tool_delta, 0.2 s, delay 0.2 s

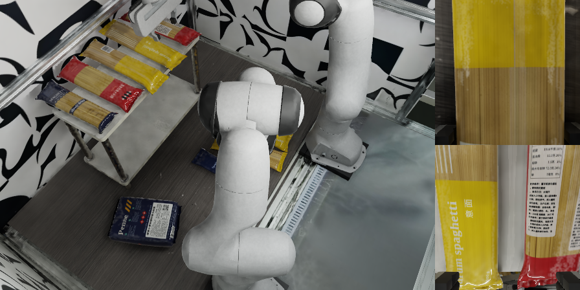R -178 750 908, 23 96 -12, 53 -2 85, 77. L 138 1166 694, 3 100 -1, 38 0 93, 77. Camera 1177, -2 84 54, 100 2 0

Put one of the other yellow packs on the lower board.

R420537521500501500501 L491499499500499500501
